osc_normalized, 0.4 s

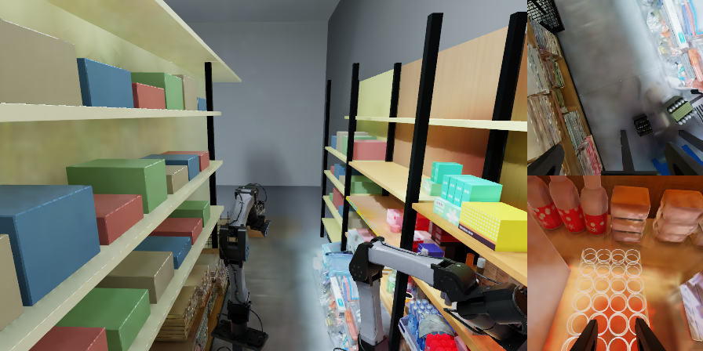R -81 -573 44, 35 -76 -55, -90 -43 2, 36. L 270 278 43, 47 1 -88, 0 -100 -1, 92. Camera -841 -213 574, 91 37 -21, 38 -93 0

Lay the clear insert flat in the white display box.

[0.021, -0.046, -0.032, 0.020, 0.013, -0.003, 0.25, 0.000, 0.000, 0.000, 0.000, 0.000, 0.000, -1.00]
